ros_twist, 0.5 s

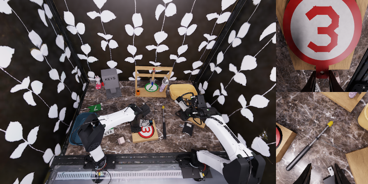R 267 -227 172, 47 33 -82, 57 -82 0, 39. L 189 76 87, 1 1 -100, -99 -11 -1, 24. Camera -131 74 873, 64 -2 -77, -1 -100 1

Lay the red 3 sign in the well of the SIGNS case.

right_twist: {linear: {x: 0.000, y: 0.000, z: 0.000}, angular: {x: 0.00, y: 0.00, z: 0.00}}
right_gripper: {position: 0.040}
left_twist: {linear: {x: 0.002, y: -0.002, z: -0.031}, angular: {x: -0.26, y: -0.06, z: -0.01}}
left_gripper: {position: 0.012}
